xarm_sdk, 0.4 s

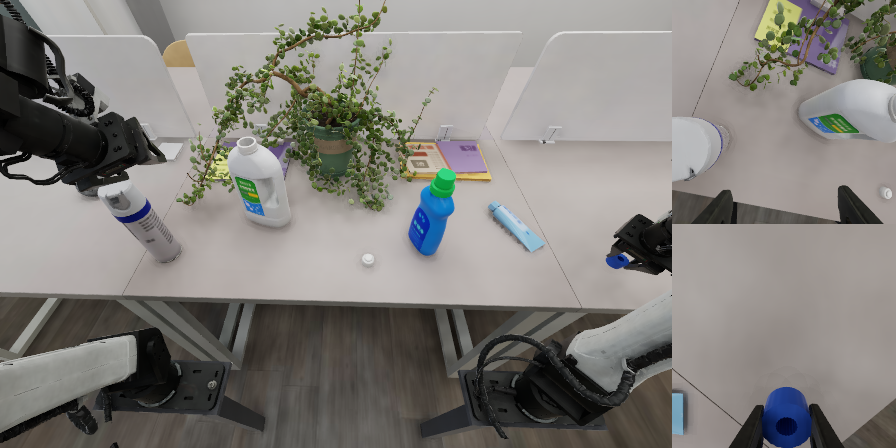R 245 -566 59, 24 -14 -96, -77 -63 -10, 30. L 269 340 265, 60 -5 -80, 30 -91 28, 67. Camera -86 2 548, 64 3 -77, 3 -100 -1
right.set_servo_cartesian([244.8, -566.1, 59.3, -173.9, -15.1, -52.6])
right.set_gripper_position(268)
left.set_servo_cartesian([269.4, 339.6, 265.0, 160.5, -31.8, 28.9])
left.set_gripper_position(608)

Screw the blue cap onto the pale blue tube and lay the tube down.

right.set_servo_cartesian([311.8, -461.0, 131.8, -153.0, -11.9, -58.0])
right.set_gripper_position(204)
left.set_servo_cartesian([333.3, 236.4, 322.6, 126.6, -43.9, 34.8])
left.set_gripper_position(565)
